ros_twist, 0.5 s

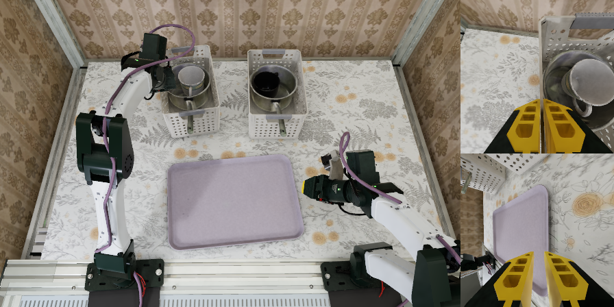R 216 -180 67, 34 63 -70, 7 -76 -64, 15. L 546 245 125, 56 7 -82, 16 -99 3, 3. Camera -161 28 956, 48 0 -88, 0 -100 0

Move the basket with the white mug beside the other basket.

right_twist: {linear: {x: 0.000, y: 0.000, z: 0.000}, angular: {x: 0.00, y: 0.00, z: 0.00}}
right_gripper: {position: 0.015}
left_twist: {linear: {x: -0.043, y: -0.032, z: 0.086}, angular: {x: 0.01, y: 0.04, z: -0.12}}
left_gripper: {position: 0.000}
